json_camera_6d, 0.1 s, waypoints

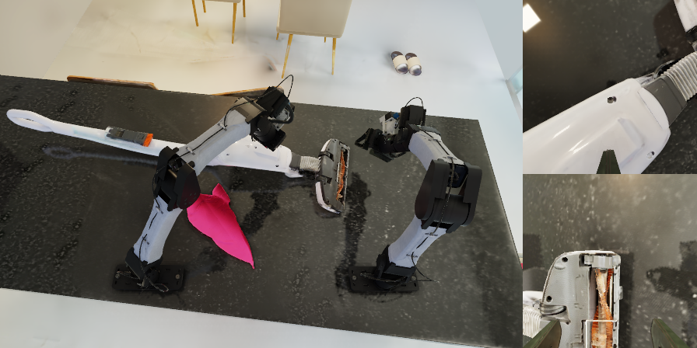R 351 -91 1066, -42 1 91, 83 40 38, 69. L 37 -106 1017, 26 18 95, 73 60 -32, 0. Camera 989, 1 -50 -87
{"right": {"position": [0.351, -0.091, 1.066], "rotation": [0.353, -0.919, 0.177, 0.834, 0.395, 0.384], "gripper": 0.069}, "left": {"position": [0.037, -0.106, 1.017], "rotation": [0.626, -0.779, -0.022, 0.734, 0.599, -0.319], "gripper": 0.000}}

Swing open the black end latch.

{"right": {"position": [0.326, -0.081, 1.087], "rotation": [0.365, -0.906, 0.214, 0.810, 0.423, 0.407], "gripper": 0.068}, "left": {"position": [0.047, -0.086, 1.052], "rotation": [0.607, -0.794, -0.010, 0.750, 0.578, -0.321], "gripper": 0.000}}
